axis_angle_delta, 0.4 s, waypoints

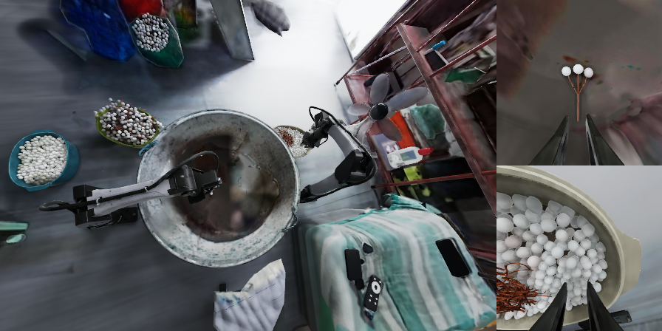R 309 -533 81, -1 0 -100, -46 -89 0, 24. L 65 94 136, -10 -4 -99, -95 -28 11, 22. Camera 0 0 850, 24 -21 -95, -10 -98 19

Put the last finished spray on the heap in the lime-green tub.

right rotation: 0.83 0.29 0.48 0.1; gripper: 2.3
left position: -0.1 0.1 -1.5; rotation: 0.64 0.68 -0.36 0.1; gripper: 2.3
